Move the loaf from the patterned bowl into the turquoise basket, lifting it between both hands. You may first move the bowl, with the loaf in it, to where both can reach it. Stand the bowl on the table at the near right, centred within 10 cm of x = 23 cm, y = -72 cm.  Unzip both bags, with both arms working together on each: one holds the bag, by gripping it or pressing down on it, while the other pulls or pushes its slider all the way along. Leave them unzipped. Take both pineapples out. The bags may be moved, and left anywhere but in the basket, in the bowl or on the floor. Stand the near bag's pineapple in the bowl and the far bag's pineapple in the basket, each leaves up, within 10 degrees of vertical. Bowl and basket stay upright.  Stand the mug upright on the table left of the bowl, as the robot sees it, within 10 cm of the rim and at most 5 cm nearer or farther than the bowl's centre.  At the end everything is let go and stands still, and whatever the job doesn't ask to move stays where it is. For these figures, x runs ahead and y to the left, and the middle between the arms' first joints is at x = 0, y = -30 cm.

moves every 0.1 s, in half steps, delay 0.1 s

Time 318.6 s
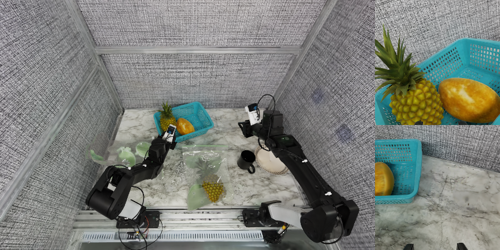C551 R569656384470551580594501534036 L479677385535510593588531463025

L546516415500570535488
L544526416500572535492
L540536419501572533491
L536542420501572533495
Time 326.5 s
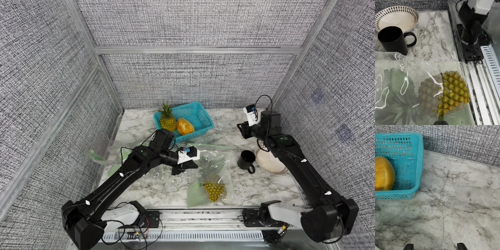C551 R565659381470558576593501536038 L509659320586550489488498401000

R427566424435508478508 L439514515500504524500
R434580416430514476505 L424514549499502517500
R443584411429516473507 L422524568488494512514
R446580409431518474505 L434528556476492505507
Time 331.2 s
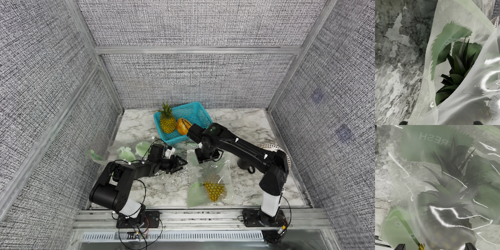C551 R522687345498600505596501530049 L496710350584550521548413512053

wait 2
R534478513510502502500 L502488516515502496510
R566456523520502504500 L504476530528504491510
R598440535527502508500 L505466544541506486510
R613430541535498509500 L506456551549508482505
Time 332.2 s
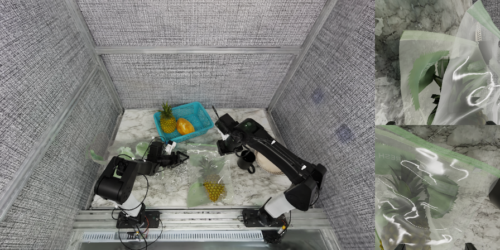C551 R551674354492597524598503522049 L498705359589535529540410485076

R617474561538490504500 L524450544544508484500
R612472558540486504500 L532454542539506487500
R608472558539484506500 L539462535528504491500
R603470559539482506500 L548472530521504492500
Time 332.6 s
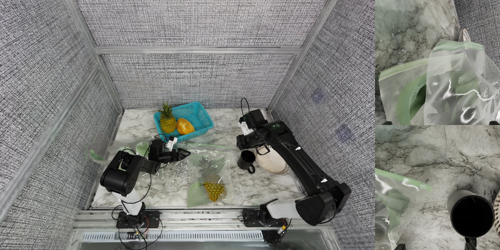C551 R574671361492592539598501518049 L502702364591526531535411470079

R559478546531482505500 L550478526513500495500
R515486531522480501500 L549484528509498495500
R483492519515478500500 L542478528513496495500
R481496513511484500500 L538472528518496495500
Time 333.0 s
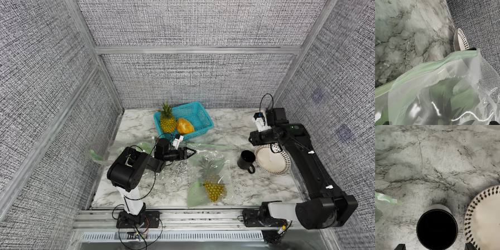C551 R584668366489588547598501520049 L510702366592524529534413465079

R484498511508488501500 L528456521529500493500
R487498510508490501500 L521442516540502494500
R487498510508492501500 L515430511551506494500
R490498509508492501500 L512418503561510496500
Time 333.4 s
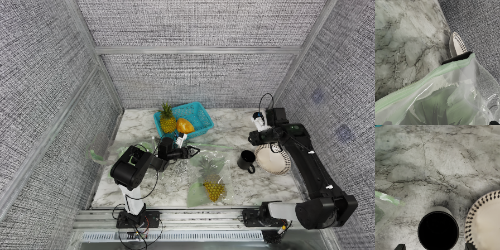C551 R583668366488587547597502522049 L514699367593520530533417456079

R490498509508494501500 L509404495570514496495
R490500509508494501500 L506390487576518496500
R490500509509494500500 L504388476580522498495
R490500509507494499500 L503392469579526500500
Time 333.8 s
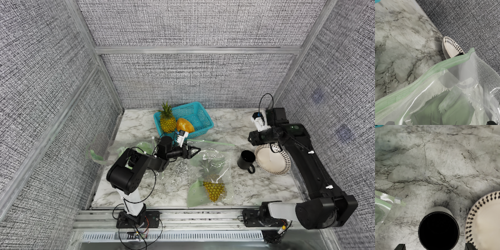C551 R583668366488587547597502522049 L514688366595512529530434431074

R490498509509494500500 L503422473559520500500
R491496509509494500500 L502452481537514501500
R490496509509494500500 L500476489520508500500
R490496507508494501500 L501482494512506499500
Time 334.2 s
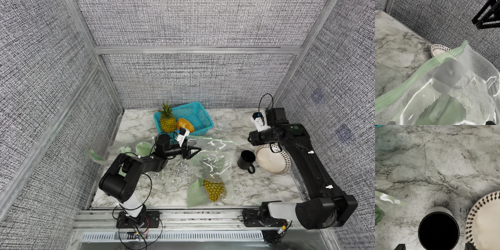C551 R583668366488587547597502522049 L515681363597508525525450417073

R490496507506494501500 L500478496510506498500
R490496509508494501500 L500478496508504497500
R490496509509494500500 L500478496508504497500
R490496509507494499500 L501478498506504496500
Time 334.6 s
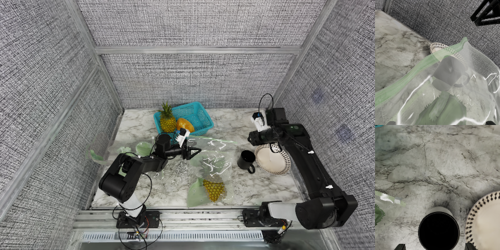C551 R583668366488587547597502523049 L515681363597508524524451416073

R492496508507494499500 L501478498506504496500
R492496508509494500500 L499478497506504496500
R492496508507494499500 L501478498506502496500
R490496509507494499500 L500478500506502496500
R490496507507494499500 L500478500506502496500
R492496508506494501500 L499466487525506509500
R492496508508494501500 L498452475542508519500
R491496509509494500500 L496438465558512528500
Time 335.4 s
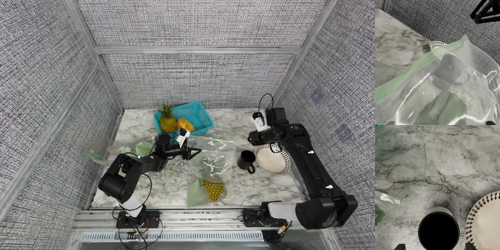C551 R583668366488587547597502523049 L515680361597510522525457413073

R490496509507494499500 L497436462565512531500
R490496509507494499500 L494454460564510537500
R492496508507494499500 L492472459560508542500
R492496508507494499500 L487480455559506544500
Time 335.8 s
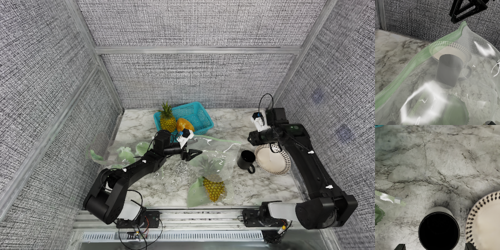C551 R583668366487587547597502523049 L515669354597517520522491403073

R492496508507494499500 L483482453561506545500
R492496508507494499500 L481488450561502545495
R492496508507494499500 L479492449562500547495
R492496508506494501500 L477500448561494549500
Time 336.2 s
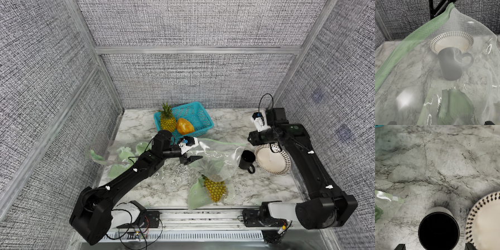C551 R583668367487587548597501523050 L515662345594526521515525404069

R493498506506496501500 L474506451561490549500
R495500502 L470514454562484547500
R495500502 L467520455560480546500
R496500500 L462528457561476545500
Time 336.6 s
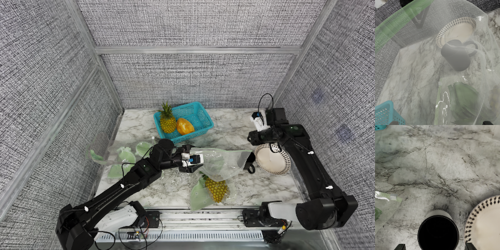C551 R583668367487586549597501524050 L514658333589532532508558419068

R496500500 L459532460559472544500
R496500500 L442528472548476539500
R496500500 L427514487538480532500
R465508495492498499500 L399504501516490527500
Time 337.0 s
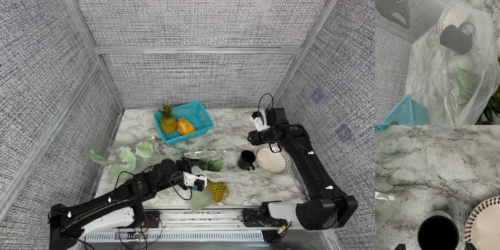C551 R583668368487586549597501525050 L510660323582537544499577437068

R435518489484500497500 L384506499498502525500
R401530482470502493500 L387510498478510521500
R391538480461510489500 L402504483467518511500
R391544476458514486500 L439518480448516499500
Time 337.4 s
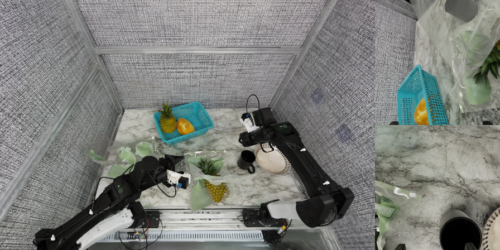C551 R566671366484591540595502533050 L490659328574546549496576435068

R396546467456518485500 L466532478434512486500
R408548457461520485500 L494540493422500474500
R414546453463520484500 L508538508415488465500
R419548445468518484500 L513528521412474457495
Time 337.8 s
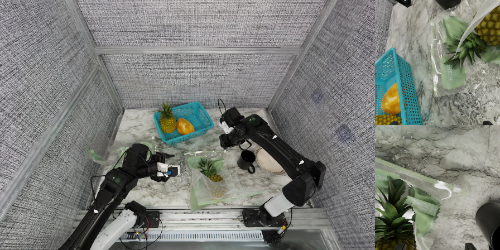C551 R545677361489597522595503532050 L484667331575556535503550413068

R422546444472518485500 L511520529411466454495
R426548441476516485500 L511520533413462455500
R426548441478516486500 L513520539415458456500
R454534460483514488500 L518524539416458456500
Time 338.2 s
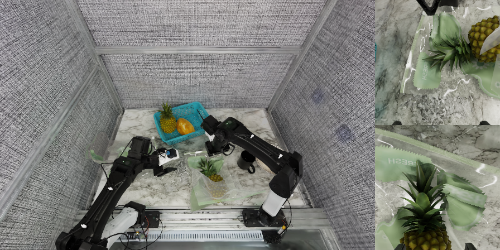C551 R529684352494599510595503530050 L485674338578557524526505404064

R483520479489514491500 L520532539416456458500
R506508492492512492500 L521542538419458460500
R512504497494510493500 L524548539420458463500
R512504499494508493500 L527556538421458465500
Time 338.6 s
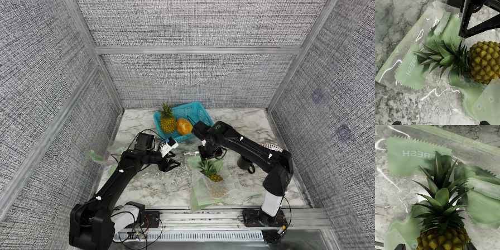C551 R525686349495600508596503528050 L488683344582555518544461419064

R512506499494508493500 L531556538423458466500
R512506499494506493500 L534558537425460467500
R512508499494506493500 L535558540427460468500
R512508499494506493500 L538558539429462468500
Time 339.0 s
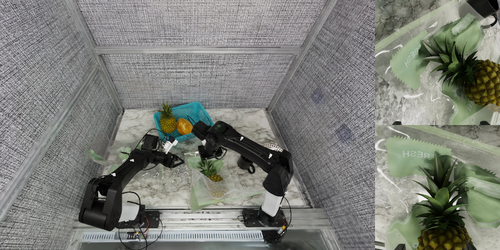C551 R525686349495600508596503527050 L491696350584552515552430452064

R512508499494506493500 L538556537429462468500
R512508499494506493500 L538556537429462468500
R512508499494506493500 L538556539429462468500
R512508499494506493500 L529528528450474476500
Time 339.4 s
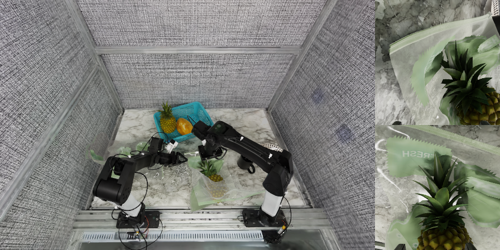C551 R525686349495600508596502527050 L496710355586549513550414493064

R512506499496504494500 L519502517473484482500
R509504500498504495500 L512478507491492485500
R506502501 L507478503497498488500
R504502502 L505484498498500490500
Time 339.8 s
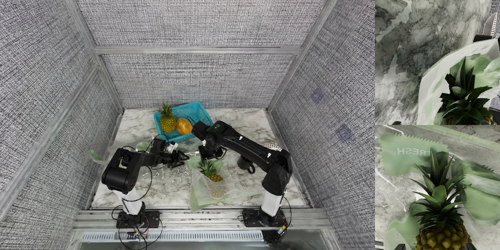C551 R526687348497600506597501525050 L498712358588546515546411506064

R504502502 L503486497499500493500
R504502502 L503486497499500493500
R504502502 L502488496499500493500
R504502502 L502488496501502494500
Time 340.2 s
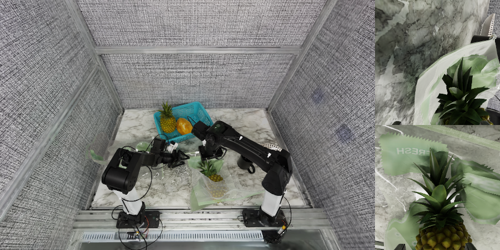C551 R526687348497600506597501525050 L498712358588545515545411507064

L502488495
L502488495
L502488495
L502488495
L502488495
L502488495
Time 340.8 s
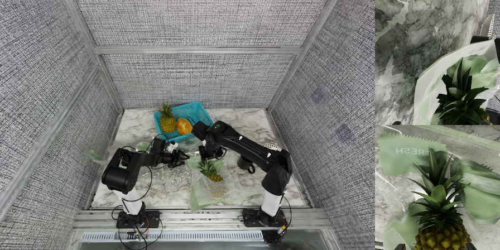C551 R527687348498600506597500524050 L498711358588545515545411507064

L502490496
L500492496
L499494497
L499496497
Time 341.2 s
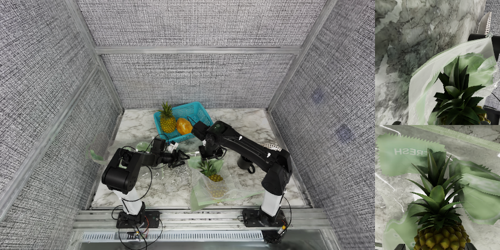C551 R527687349498600507597500524050 L499711358589543514543410506064

L498496499
L498496499
L498496499
L498496499
L498496499
L498496499
L498496499
hold
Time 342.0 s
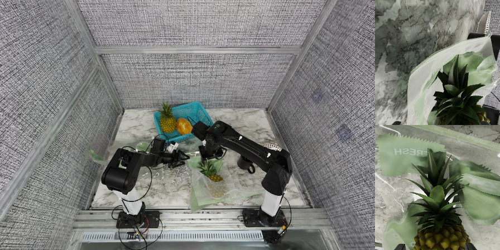C551 R527687349498600507597500524050 L499710357589543514543410506064

hold
hold
hold
R503528493497496501500 L497504501499494502494
R504558486497490501500 L496510500499490502494
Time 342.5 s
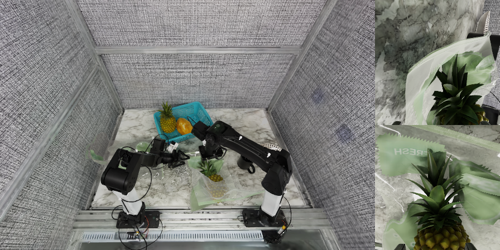C551 R527687348499600506597500524050 L499710357589543514542410506061

R504556486497490501500 L497508503499490502500
R497552488502488505500 L496510509501486503500
R488548493506486511500 L496510514503482503500
R488538493506486511500 L495510511502486505500
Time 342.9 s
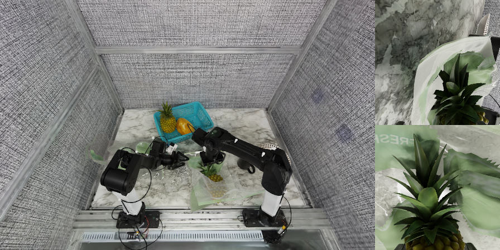C551 R530700346504600502596496527050 L498712356589543517541410510058

R487536494505486513500 L496510514504486506492
R480536496507486514500 L497510516505486504492
R484546493505488513496 L499512513505486504494
R484546493505488513500 L498514510504488506500
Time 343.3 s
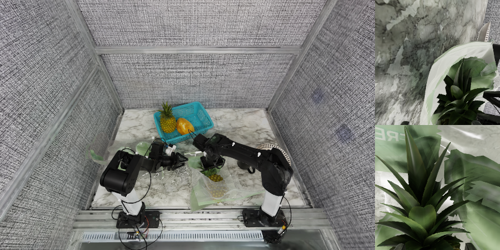C551 R532710344504600501595495530049 L497713356587543522541410513050

R477540498505490513500 L501512513505490504500
R475538502505490513500 L501512513505494504500
R475530502505492513500 L501514512503494503500
R481528498502492510500 L503518508500496504500
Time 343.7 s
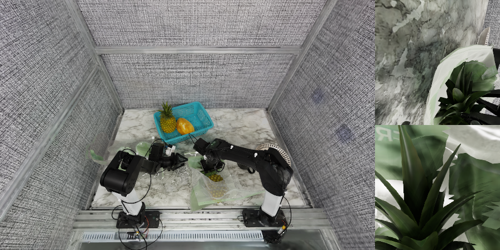C551 R531715345501600504595498531047 L497713357587543525541410512049

R485520495499494506491 L510520507500496504500
R486514496500494504490 L515522506498496505500
R488510493498494504482 L520522509498496505500
R491506491498494504487 L521520512498496505500
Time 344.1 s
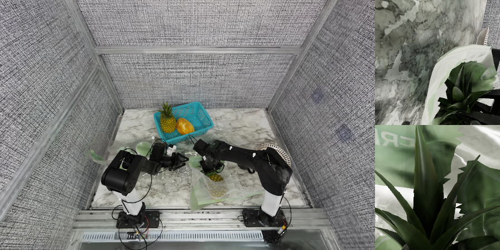C551 R530717345500600504595498532032 L499713357587542525541409512049

R491506490498494504493 L518518514499496506500
R491506490498494504484 L518514519502496505500
R491506490498494504485 L519510521503494503500
R491506490498494504487 L521508522503494503500
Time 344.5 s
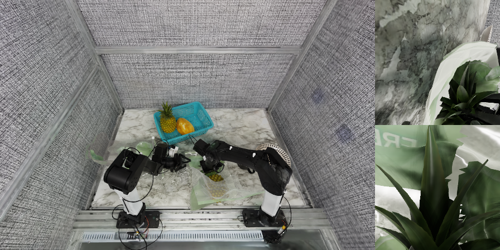C551 R530717345500600505595499532027 L502715356587543524541410513049

R491506490498494504487 L516508523503494503500
R493506490498494504474 L515506524503496503488
R493506490499494502474 L514508524503496503488
R494506493497494501474 L513508521503496503481
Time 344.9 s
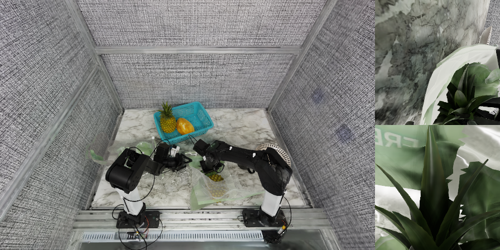C551 R530717345500600505595499532027 L503716357586544524542410514038

R495506491 L513502521505496502487
R495506491 L513496521506498501493
R495506491 L515490520509500500500
R495506491 L515490520509500500500
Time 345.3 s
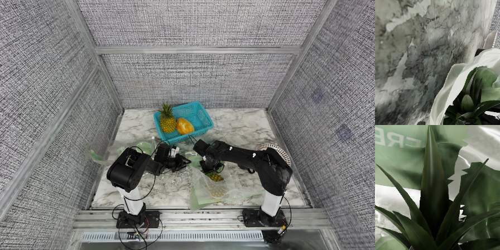C551 R530717345500600505595499533027 L503717357585546525543411516026

R497506492 L515490520509500500500
R497506492 L513490519507500499487
R497506492 L513490519507500499487
R497506492 L515488520510502498493
R497506492 L518486519510502498500
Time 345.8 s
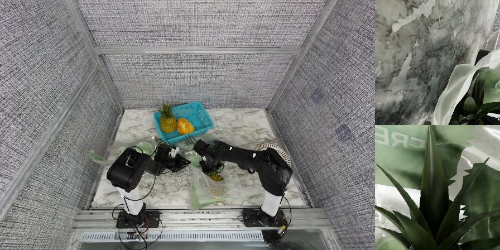C551 R530717345499600505594499533027 L503718357585547525544412517016

R497506492 L516486518508502497500
R499506493 L516486518508502497500
R499506493 L516486518508502497484
R499506493 L516486518508502497484
R499506493 L516488518503500497486
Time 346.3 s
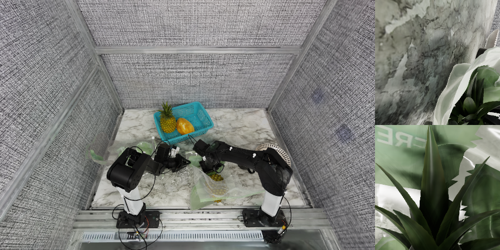C551 R530717345499600506594499535027 L503717357585546525544411512014

R499508493 L513492519501496498488
R499508493 L512494518499494497488
R499508493 L512494518496494498489
R499510493 L510496517496494498490
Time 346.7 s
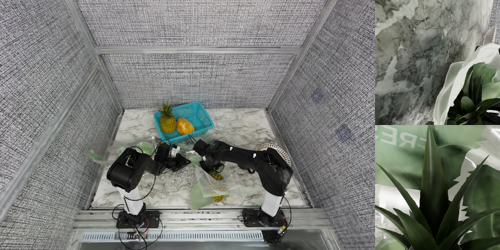C551 R530717345499600506593499536027 L503716357586545524544411510012

R499510493 L510496517496494498490
R499510493496504500490 L510496517496494498490
R499510493496504500490 L510498517496494500490
R500510491496504500490 L510498517496492500490
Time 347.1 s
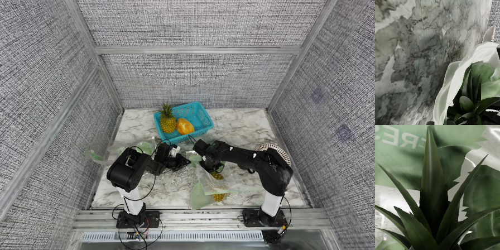C551 R530717345499600506593499536026 L504716357586544524543410510011

R500510491496504500490 L510498517496492500490
R500510491496504500490 L510498517496492500490
R500512491496504500490 L510500517496492500490
R500512491496504500490 L508500517496492500491
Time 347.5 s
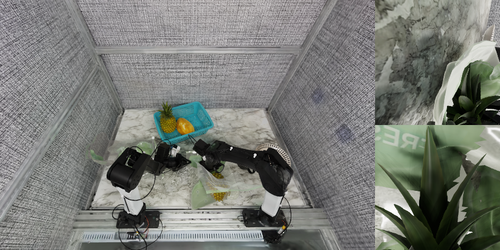C551 R530716346499600507593498536026 L504716357586544524543410509010

R498512490495504502490 L508500517496492500491
R498512490493504501490 L508500517496492500491
R499514488493506501490 L508500517496492500492
R497514488493506501490 L508502517495492502492
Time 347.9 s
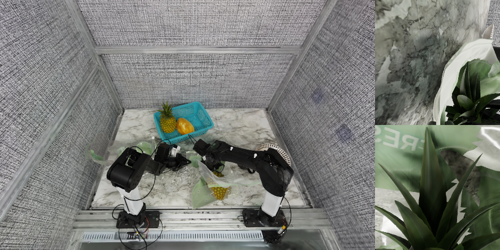C551 R530716346499600507593498537026 L504716357587544524543410509009

R497514488493506501490 L508502517495492502493
R497514488493506501490 L508502517493492501493
R497514488493506501490 L508502517495492502493
R497514488493506501490 L508502517495492502493
